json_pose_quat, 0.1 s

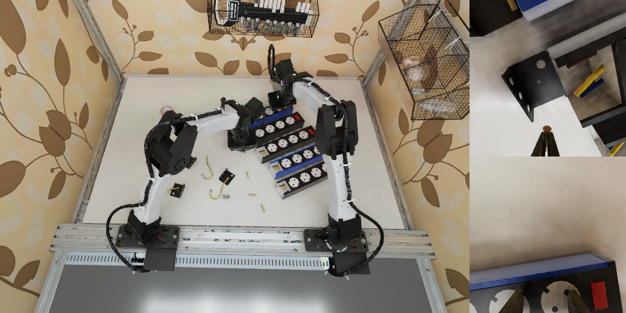R 537 -139 59, 39 12 -91, 29 -96 0, 40. L 331 -7 41, 8 -13 -99, 5 -99 14, 4. Camera -184 17 884, 50 1 -87, 2 -100 0
{"right": {"position": [0.537, -0.139, 0.059], "rotation": [0.032, -0.967, -0.145, -0.207], "gripper": 0.040}, "left": {"position": [0.331, -0.007, 0.041], "rotation": [0.067, 0.997, 0.028, 0.040], "gripper": 0.004}}

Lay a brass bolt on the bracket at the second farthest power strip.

{"right": {"position": [0.533, -0.139, 0.053], "rotation": [0.033, -0.970, -0.147, -0.190]}, "left": {"position": [0.357, -0.005, 0.048], "rotation": [0.075, 0.982, 0.163, 0.058], "gripper": 0.000}}
